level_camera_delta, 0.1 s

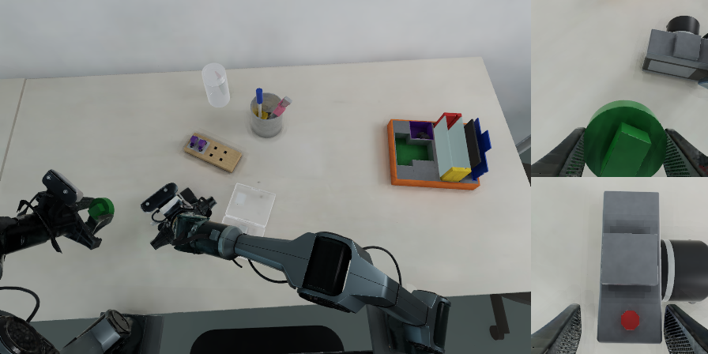R -207 810 237, -32 86 39, 77 -1 64, 57. L -364 716 224, 37 80 48, 77 3 -64, 53. Camera 860, -1 92 39, 100 1 0

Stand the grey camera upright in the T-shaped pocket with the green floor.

R501499505500501500458 L500500500500500500460
